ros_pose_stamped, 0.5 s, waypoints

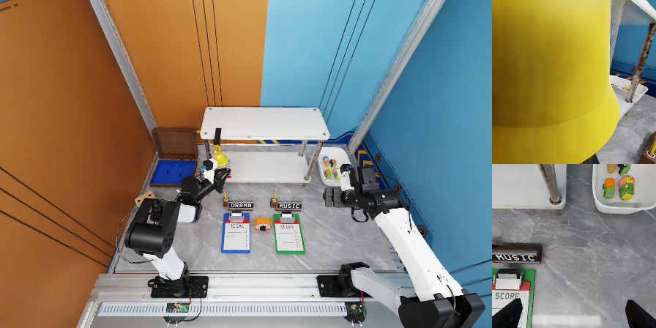R 264 -283 203, 57 -1 -82, 0 -100 1, 92. L 394 142 196, 70 -71 6, -71 -70 8, 13. Camera -143 75 863, 65 -1 -76, -1 -100 1
right_pose: {position: {x: 0.2640, y: -0.2829, z: 0.2033}, orientation: {x: 0.954, y: 0.000, z: 0.301, w: 0.003}}
right_gripper: {position: 0.0924}
left_pose: {position: {x: 0.3945, y: 0.1424, z: 0.1961}, orientation: {x: 0.643, y: -0.241, z: 0.658, w: 0.307}}
left_gripper: {position: 0.0127}

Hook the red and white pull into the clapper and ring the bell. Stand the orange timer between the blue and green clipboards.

right_pose: {position: {x: 0.2642, y: -0.2825, z: 0.2038}, orientation: {x: 0.953, y: -0.001, z: 0.303, w: 0.002}}
right_gripper: {position: 0.0934}
left_pose: {position: {x: 0.3886, y: 0.1705, z: 0.1841}, orientation: {x: 0.656, y: -0.273, z: 0.643, w: 0.286}}
left_gripper: {position: 0.0000}
